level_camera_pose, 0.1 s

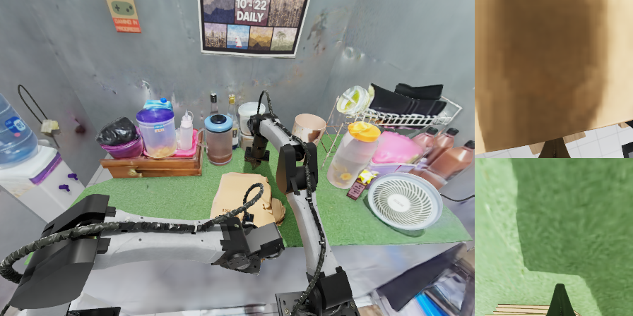R 96 599 594, -7 100 3, 98 7 -16, 0. L 44 598 212, 15 96 25, 97 -10 -22, 0. Camera 637, 3 67 74, 100 -4 0
R524650399493600503598507484000 L511649303515596525597490478000

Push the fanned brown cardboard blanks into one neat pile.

R524653397494600499598506482000 L507649310509594534598497481000
